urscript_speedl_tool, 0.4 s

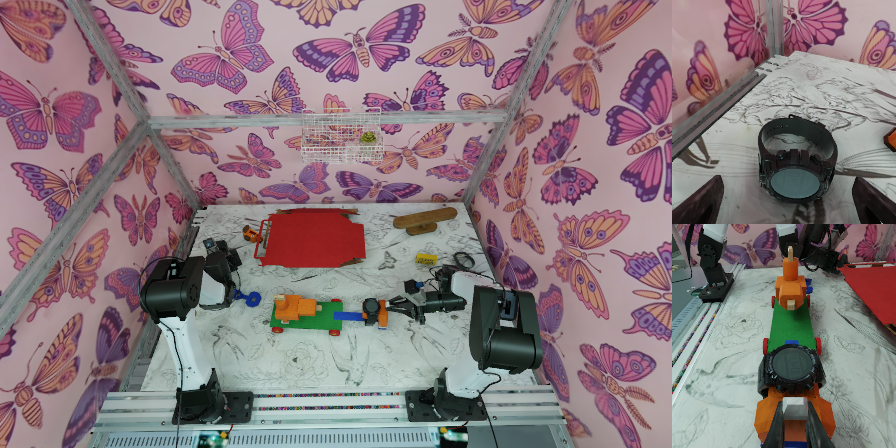R 145 782 339, -95 31 4, 5 0 100, 15. L -438 867 569, -45 35 82, 88 2 47, 91. Camera 906, -1 77 63, 100 1 0

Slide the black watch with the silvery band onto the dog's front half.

speedl(in_tool([0.000, 0.000, 0.000, 0.00, 0.00, 0.00]), a=5) # right
rq_move(216) # right
speedl(in_tool([0.001, -0.005, 0.044, -0.02, 0.00, 0.03]), a=5) # left
rq_move(1) # left
